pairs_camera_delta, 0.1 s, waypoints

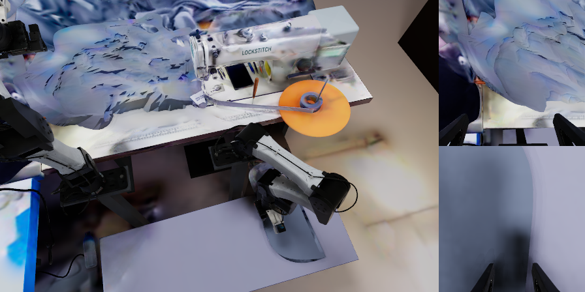R 197 286 1095, 9 71 70, -96 26 -14, 42. L -503 -246 699, -12 -1 99, 97 -22 11, 95. Camera 1145, 0 -47 -88

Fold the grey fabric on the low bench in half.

R: position x=+4 y=-13 z=-21 rotation rx=+0.3 ry=+0.1 rz=+0.5 grip=+1 | L: position x=+0 y=+0 z=+0
